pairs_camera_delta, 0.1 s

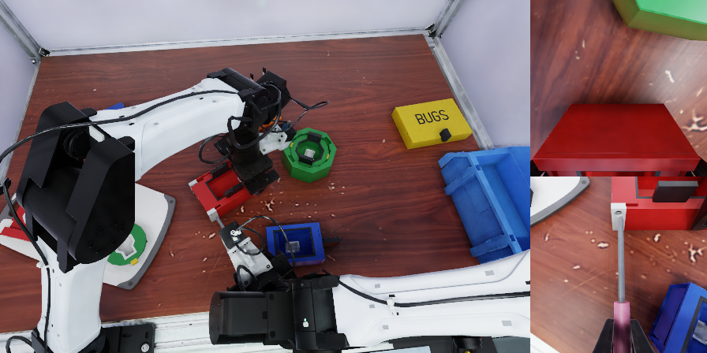R -30 160 547, -35 -12 93, 82 -52 24, 13. L -39 -6 658, 0 45 89, 57 73 -37, 94. Camera 617, 0 -44 -90

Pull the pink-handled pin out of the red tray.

R: position x=-32 y=-10 z=-20 rotation rx=-1.6 ry=-0.8 rz=+0.9 grip=-13 | L: position x=+3 y=-20 z=-35 rotation rx=+4.2 ry=+3.0 rz=-1.5 grip=+1
